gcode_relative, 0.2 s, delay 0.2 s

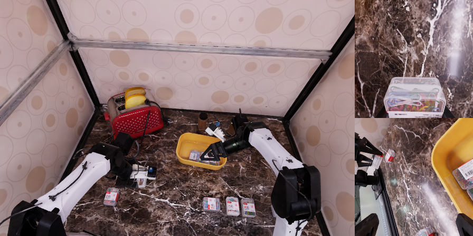R 358 -79 162, -14 80 -59, 57 -42 -71, 91. L 243 199 120, 5 -30 -95, -100 -2 -5, 49. Camera -44 24 859, 65 4 -76, 8 -100 2

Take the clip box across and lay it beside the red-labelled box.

T1 G91 G1 X16.1 Y-7.1 Z-5.4 A-6.0 B-5.5 C6.6 S91.6
T2 G91 G1 X-1.1 Y1.2 Z-20.6 A1.0 B-0.1 C-0.3 S6.3
